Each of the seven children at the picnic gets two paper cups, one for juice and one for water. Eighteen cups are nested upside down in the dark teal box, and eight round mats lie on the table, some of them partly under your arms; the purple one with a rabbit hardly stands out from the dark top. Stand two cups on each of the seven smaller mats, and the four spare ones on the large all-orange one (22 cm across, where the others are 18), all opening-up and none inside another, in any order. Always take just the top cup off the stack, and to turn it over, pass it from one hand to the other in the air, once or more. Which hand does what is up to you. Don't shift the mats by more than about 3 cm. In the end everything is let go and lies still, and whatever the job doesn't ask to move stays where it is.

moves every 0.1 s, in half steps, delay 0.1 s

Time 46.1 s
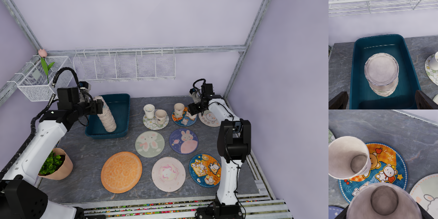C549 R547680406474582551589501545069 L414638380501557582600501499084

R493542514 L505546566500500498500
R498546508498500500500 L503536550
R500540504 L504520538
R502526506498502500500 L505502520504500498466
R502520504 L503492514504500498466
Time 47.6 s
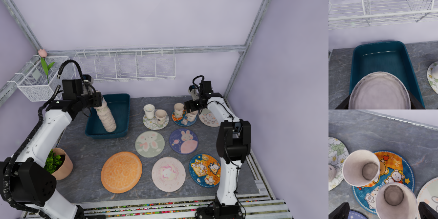C549 R541673405468579553591511539087 L414634389500557582600501499058

R425412442502528576500 L520426491491496484500
R429416448504530580500 L538400500501494472500
R428414450506530580506 L577416486507496448500
R428404452508530583506 L608446471506500430500
R430396454512530583500 L626494454500506414500
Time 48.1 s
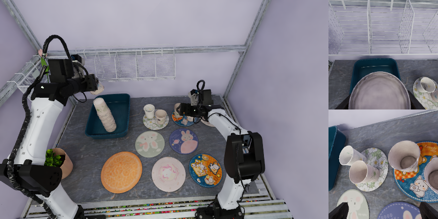C549 R526666388447562558583552520092 L420611390507550586599484501058

R434394455512532583500 L625500448503506404500
R436396455512532583500 L617496446509504396500
R440396455512534583500 L613482450517502393500
R446398457512536583500 L611482454520502391500
R454398458512538583500 L608484457522502391500
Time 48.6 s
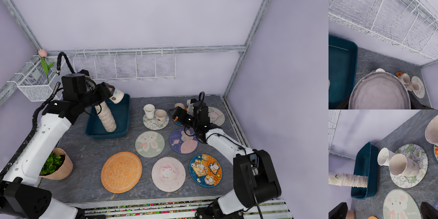C549 R512659376437539567559581508092 L440619381530542585579439503058

R460398460512540583500 L602488457522502391500
R466400458510542583500 L596492455520502391500
R462412452508540577500 L589500450519500395500
R461424446506538570500 L583504448519500399500
R453430442505528558500 L585524448512500419500
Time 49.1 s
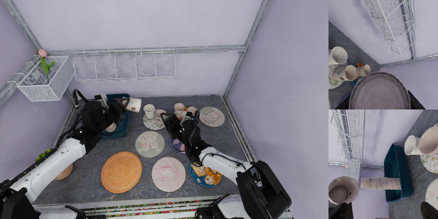C549 R498652362439515578523597499092 L460631371547517586532405501058

R451432441504520546500 L587542448505502436500
R468430458506514534500 L570536462502502458500
R485436473507512526500 L552534471499502474500
R504446494507512518500 L521508485503498482500
R512454503505512514500 L504498492505496488500
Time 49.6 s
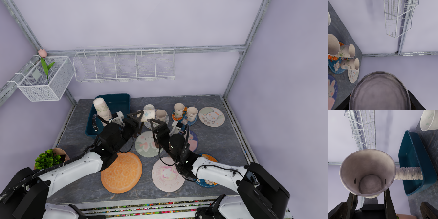C549 R486647350440505580505600498092 L476640363553503585505400501058

R512458505505508512500 L498504494500498492500
R510458505505506512500 L502512492
R508460502505504512500 L505518490
R508460502507504510500 L505518490
R506462502505504510500 L504516492
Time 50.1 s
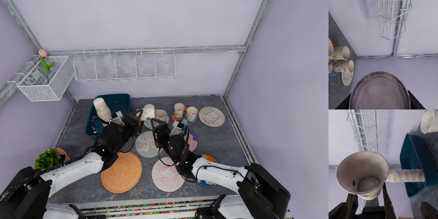C549 R487645350443504582503600498092 L476639363551499586501400499058

R504470502506502508500 L502510494
R500482502 L502504498
R500496502
hold
hold
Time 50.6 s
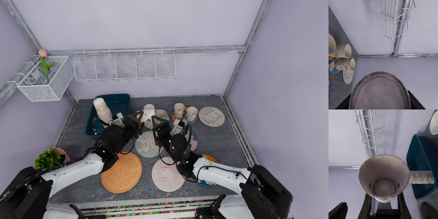C549 R487641351444499583499600501092 L476640362552500586500400500058

R500504502
R500504502
R500504500
R498504500
R498504500
R498504500
R498504500
R487502521498498498500
R476498545500496498500
R475502563
R485510567498498496500
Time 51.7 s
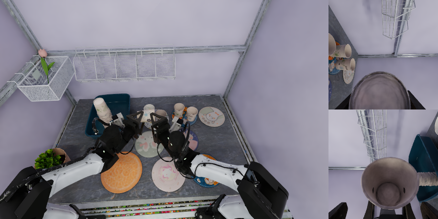C549 R485639357444498583498600501092 L476640362552500586500400500058

R491510550
R494506534498498498500
R495506516498498498472
R494510508498498498472
R496510504498498498485
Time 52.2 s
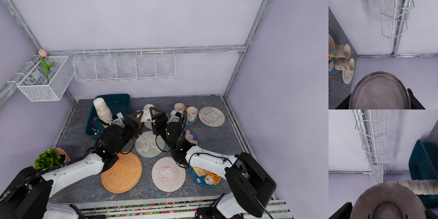C549 R484640364445499583499600500070 L476639362551499586499400499058

R496504502500498498495 L500508500
R496504502500498498495 L500508500
R496504502500498498495 L500508500
R496506498500498498505 L500508498498502502528
R498508494 L500508496498502502528
R498508492 L495514488498506506517
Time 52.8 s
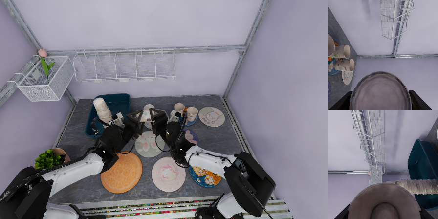C549 R484640364444500583499600500070 L476640362551500586500400500084

R500508494 L485518481496510508500
R508520498500492492500 L451528473493510520500
R518532501499486486500 L420528468492508530500
R565550525498492470500 L405522475494506544500
R606568545494498456500 L411510485495508554500
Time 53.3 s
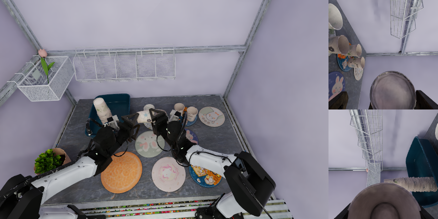C549 R485642365441502581502600500070 L468645359553509584510401505084

R629568553495502440500 L426498494499512560500
R630558547495502432500 L436486499501514562500
R620546542498500428500 L442476503503514564500
R616534546500498426500 L442474501501514566500
R618530548500498424500 L438476503501514566500
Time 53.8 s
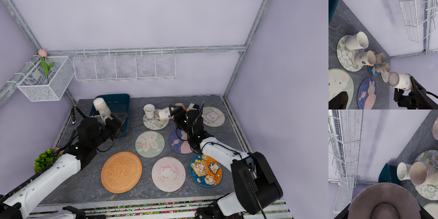C549 R515652381454524585539592495070 L451645361547533582547412507084

R620538550498500422500 L434478503501512568500
R619552554492502419500 L432484503499512568500
R621562556490502417500 L434488505499512568500
R623562556488504417500 L429492510496510570500
R627554557490506417500 L427492512496508570500
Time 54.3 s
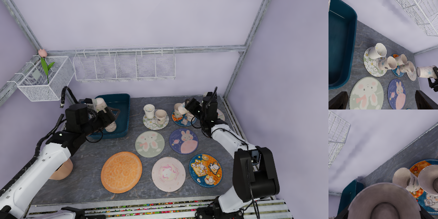C549 R539655394470539587572569494070 L440640363538548579575434504084

R629548557492506417500 L425488514498506572500
R633544559492508417500 L423484514498506572500
R633542561492510419500 L423482518500506572500
R631540563494508424500 L423480522500506570500
R629546565495508436500 L424480530503504564500
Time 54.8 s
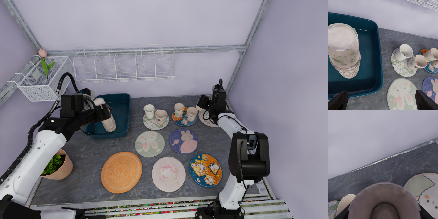C549 R564661409495548588595530489070 L428638367520561577595470500084

R629552565497508446500 L428478538505504558500
R617566556496508460500 L429490548506500542500
R604574547497508472500 L431500555504498530500
R565566527497506484500 L448508547503496518500
R535554514497504490500 L466502538505498512500
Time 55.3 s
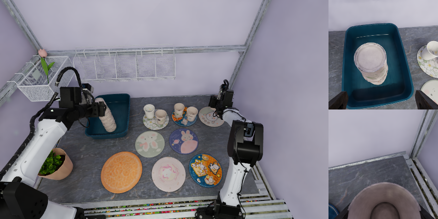C549 R588674420511551586599505484070 L417641375504566575600496498084

R512526505500502494500 L483484525510498507500
R506506504502502494500 L487470519512498505500
R502502502 L487464517514498503500
R502506500 L487466515514498503500
R502508500 L487470515512496503500
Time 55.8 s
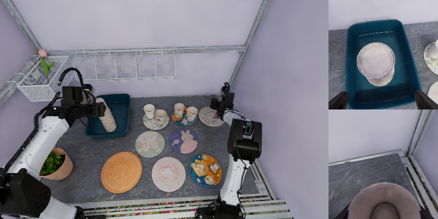C549 R591679422513551585599502484070 L415644377503568573600499497084

R502508498 L487470515512496503500
R502508498 L489472513510496503500
R502510498 L492480510508498500500
R500512498 L496492504
R498512498
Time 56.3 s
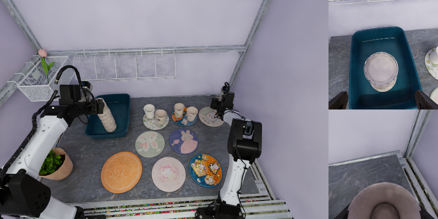C549 R592678422515550585598501482070 L413640379501564577600501499084

R496508498
R496504498 L502504498
R496504498 L502504498
R496504498 L502504498
R496504498 L502504498
L502504498
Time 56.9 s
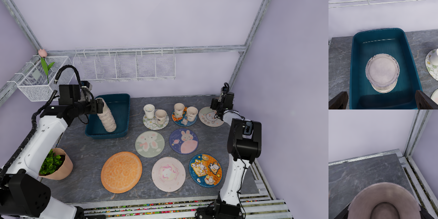C549 R591679422515551585598501482070 L413640379501564577600501499084

L502504498
L500504498
L500504498
R500508506502500500500 L503514520500500500500
R501516514504500500500 L504526544504500500500
R499530516 L505544558502500500500
R499538514 L507550564500500500500
R499532510 L505536550
